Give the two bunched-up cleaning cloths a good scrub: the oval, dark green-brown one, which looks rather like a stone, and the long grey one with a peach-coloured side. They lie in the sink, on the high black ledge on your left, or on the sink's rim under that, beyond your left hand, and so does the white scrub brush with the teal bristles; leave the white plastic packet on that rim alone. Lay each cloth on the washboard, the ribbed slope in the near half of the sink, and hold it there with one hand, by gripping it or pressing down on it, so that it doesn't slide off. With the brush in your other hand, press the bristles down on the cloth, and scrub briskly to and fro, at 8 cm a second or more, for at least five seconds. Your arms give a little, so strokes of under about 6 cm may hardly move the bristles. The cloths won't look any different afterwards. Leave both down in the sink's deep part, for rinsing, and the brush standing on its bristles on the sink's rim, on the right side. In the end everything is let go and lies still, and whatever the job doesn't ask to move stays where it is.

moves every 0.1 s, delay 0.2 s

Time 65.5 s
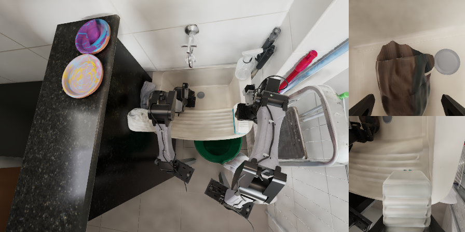C571 R528690297470595510595530496038 L457752345511585551598500479091

L487426478496496506471
L476438470491493511484
L467448462486490516500
L460452460484488518500
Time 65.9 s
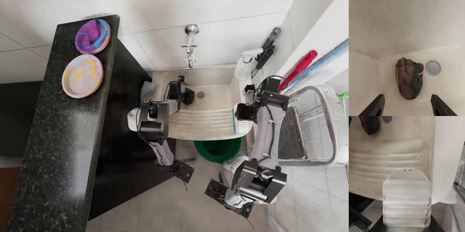C571 R528690297470595510595530496038 L455722346507581558598504482063

L455449464485487520500
L449449469488488521500
L443454469489489522500
L430469467489491524500
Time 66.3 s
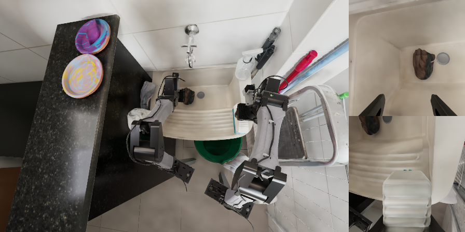C571 R528690297470595510595530496038 L446706339488585551598519491063

L423478466490494525500
L429485470492496523500
L438489473493499520500
L454495477494500516500
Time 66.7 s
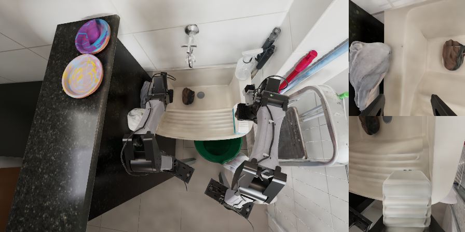C571 R528690297470595510595530496038 L428698334468584545593537498063

L464497482495501513500
L475495489498501510500
L481494492500501507500
L487494493501500505500
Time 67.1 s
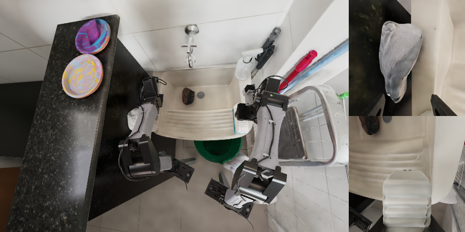C571 R528690297470595510595530496038 L414697328456580540586550495063

L490495494501499503500
L493495494
L494496494
L494496493
